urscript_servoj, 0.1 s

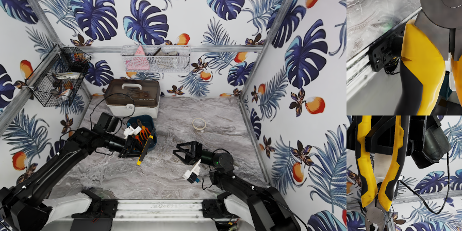R joints 23 62 10 77 -55 -72, 179 -82 270, 16 96 24, -8 -23 97, 63. L joints -27 69 64 -54 55 -36, 168 60 260, -12 -87 -49, -7 -48 87, 14. Camera -119 -64 882, 62 0 -79, 0 -100 0
servoj([0.4034, 1.0851, 0.1829, 1.3493, -0.9647, -1.2505]) # right
rq_move(82) # right
servoj([-0.4737, 1.2011, 1.1193, -0.9470, 0.9663, -0.6224]) # left
rq_move(216) # left

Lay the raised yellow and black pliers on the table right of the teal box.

rq_move(84) # right
servoj([-0.4942, 1.1810, 1.1120, -0.8900, 1.0536, -0.6403]) # left
rq_move(255) # left
